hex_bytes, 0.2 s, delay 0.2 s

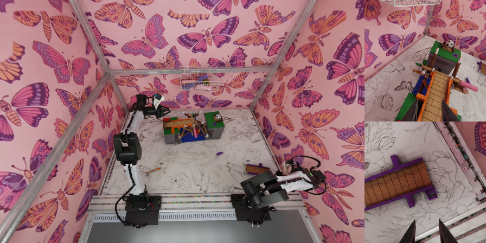R 534 800 223, 10 93 35, 86 9 -49, 29. L -101 627 616, 90 29 31, 39 -24 -89, 29. Camera 886, -1 77 64, 100 1 0

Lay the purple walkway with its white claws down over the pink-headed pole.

7AC75486D8747CF702AB4800800800800800800AD0
